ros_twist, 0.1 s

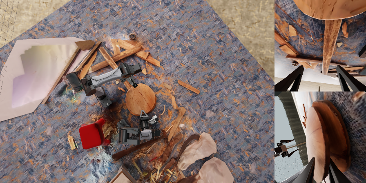R 189 -134 60, 42 80 -43, -33 -30 -89, 31. L 260 163 167, 9 20 -98, -100 -1 -9, 80. Camera 124 -163 1418, 10 14 -99, 81 -59 0

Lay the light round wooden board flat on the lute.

right_twist: {linear: {x: -0.050, y: -0.084, z: 0.037}, angular: {x: 0.01, y: 0.02, z: -0.01}}
right_gripper: {position: 0.035}
left_twist: {linear: {x: 0.000, y: 0.000, z: 0.000}, angular: {x: 0.00, y: 0.00, z: 0.00}}
left_gripper: {position: 0.080}
